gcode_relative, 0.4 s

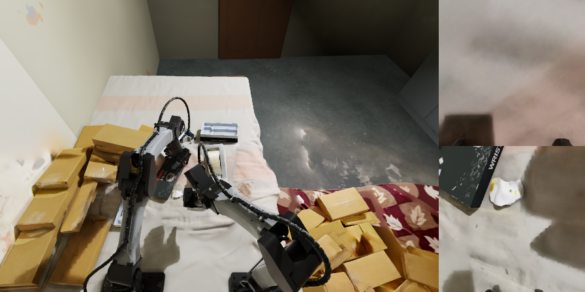R 257 37 99, 30 45 -84, 15 -89 -42, 29. L 500 110 14, 12 -9 -99, -54 -84 1, 63. Camera -94 -64 849, 63 -1 -78, 0 -100 1

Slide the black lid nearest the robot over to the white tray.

T1 G91 G1 X-0.3 Y-0.3 Z-0.3 A0.0 B0.0 C0.0 S29.7
T2 G91 G1 X-6.7 Y16.1 Z-0.1 A0.7 B1.5 C5.3 S64.3
